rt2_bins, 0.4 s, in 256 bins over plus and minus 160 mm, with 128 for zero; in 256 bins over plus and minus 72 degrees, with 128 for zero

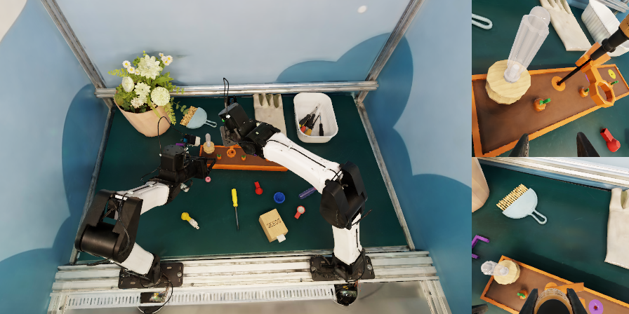R 439 33 201, 69 20 -69, 27 -96 -1, 26. L 373 122 102, 62 -62 -49, -40 -78 48, 39. Camera -88 44 935, 49 -2 -87, -3 -100 1

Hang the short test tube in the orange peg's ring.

0 128 128 123 128 128 128 255 128 128 128 128 128 128 143
